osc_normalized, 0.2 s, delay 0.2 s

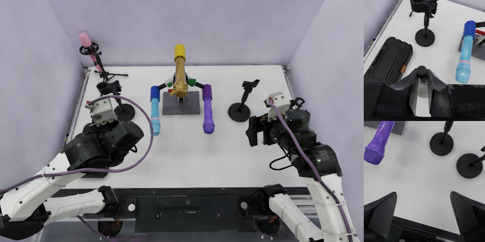R 206 -251 281, 79 23 -56, 28 -96 0, 88. L 207 241 316, 88 29 -37, 34 -94 7, 16. Camera -157 12 948, 51 1 -86, -1 -100 -1

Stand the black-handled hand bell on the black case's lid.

[0.000, 0.000, 0.000, 0.000, 0.000, 0.000, -0.91, 0.016, 0.102, -0.052, -0.008, -0.005, 0.078, 1.00]
